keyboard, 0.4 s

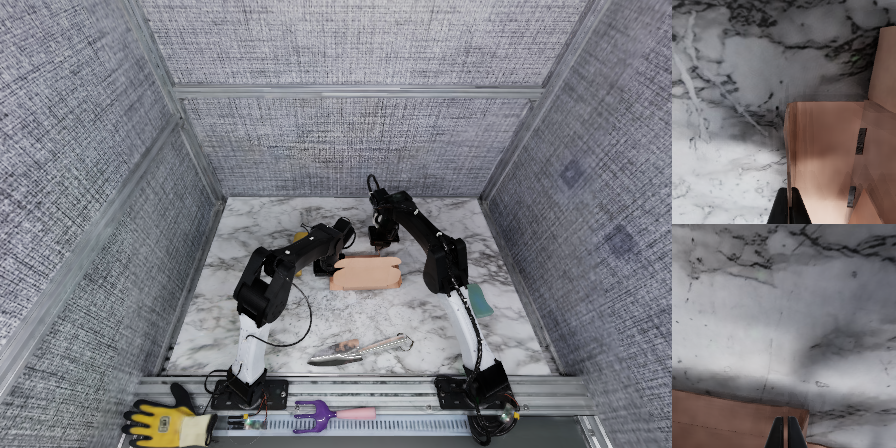R 151 846 582, -14 99 -1, 99 14 8, 3. L -23 846 475, -1 99 12, 100 1 4, 2. Camera 881, 0 77 64, 100 0 0

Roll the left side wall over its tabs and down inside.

R> a2 x3 L> x2
